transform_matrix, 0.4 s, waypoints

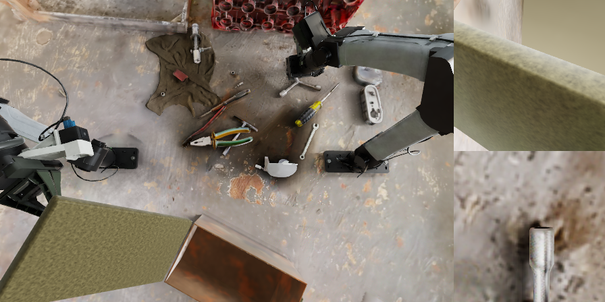R 306 -219 31, 31 6 -95, 19 -98 0, 54. L -130 265 376, -72 -69 -6, -4 -4 100, 0. Camera -82 -3 715, 16 2 -99, 2 -100 -2
right matrix: 0.931 0.187 0.313 0.306 0.176 -0.982 0.062 -0.219 0.319 -0.002 -0.948 0.031; gripper: 0.054
left matrix: 0.690 -0.041 -0.723 -0.130 -0.724 -0.039 -0.689 0.265 0.000 0.998 -0.056 0.376; gripper: 0.000

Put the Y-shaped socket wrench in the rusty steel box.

right matrix: 0.945 0.204 0.255 0.294 0.200 -0.979 0.043 -0.227 0.258 0.010 -0.966 0.011; gripper: 0.055
left matrix: 0.688 -0.041 -0.724 -0.130 -0.726 -0.040 -0.687 0.265 -0.001 0.998 -0.057 0.376
